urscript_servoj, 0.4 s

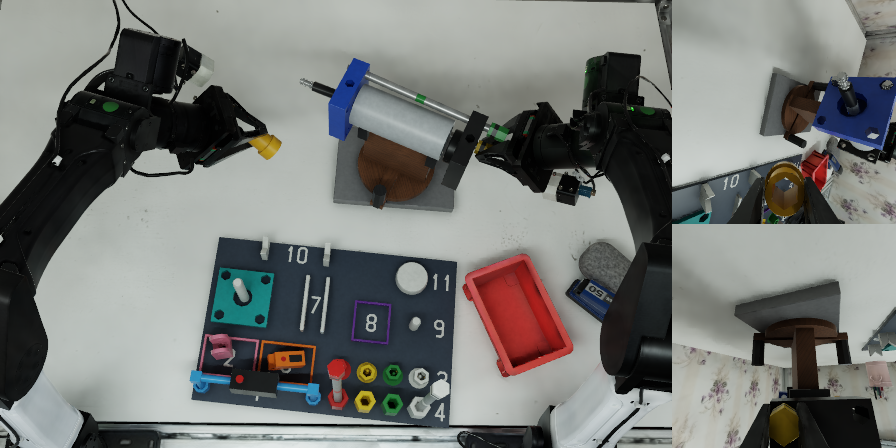R joints -6 107 78 -46 -42 114, 403 -235 123, 28 65 -71, -91 41 1, 17. L joints -16 105 82 -35 35 -45, 402 86 163, 27 -67 -69, 19 -66 72, 25. Camera -23 -23 990, 34 0 -94, 1 -100 1
servoj([-0.0996, 1.8730, 1.3690, -0.7988, -0.7314, 1.9978]) # right
rq_move(208) # right
servoj([-0.2780, 1.8277, 1.4241, -0.6029, 0.6061, -0.7865]) # left
rq_move(185) # left

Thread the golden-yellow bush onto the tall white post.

rq_move(255) # right
servoj([-0.4220, 1.5584, 1.1570, -0.5736, 0.2895, -0.7331]) # left
rq_move(255) # left
